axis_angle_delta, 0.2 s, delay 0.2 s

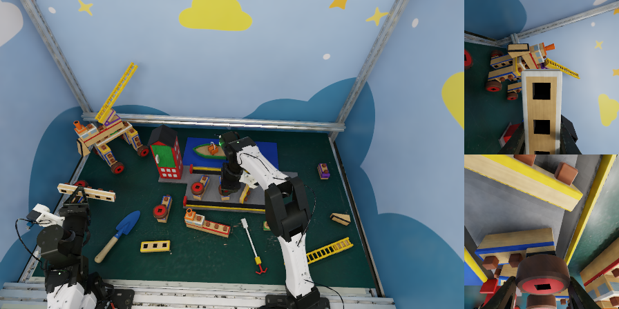R 379 -63 81, -2 25 -97, -100 -6 0, 51. L 258 376 216, 98 21 4, 2 -26 97, 31. Camera -115 -76 901, 62 -1 -78, 3 -100 3

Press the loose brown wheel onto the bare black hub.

right position: 0.2 0.2 -0.1; rotation: 0.45 -0.35 -0.82 1.0; gripper: 7.7
left gripper: 0.0
